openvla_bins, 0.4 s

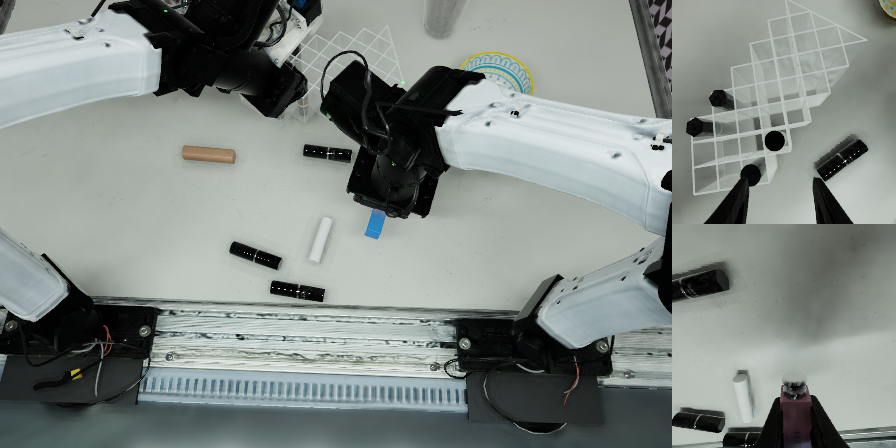R 62 -30 690, -8 27 96, 95 32 -1, 18. L -69 -196 705, 36 -11 93, 71 67 -19, 46. Camera 699, 1 -38 -92

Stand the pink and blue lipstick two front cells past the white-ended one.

123 100 122 103 119 156 12 131 159 104 161 147 125 130
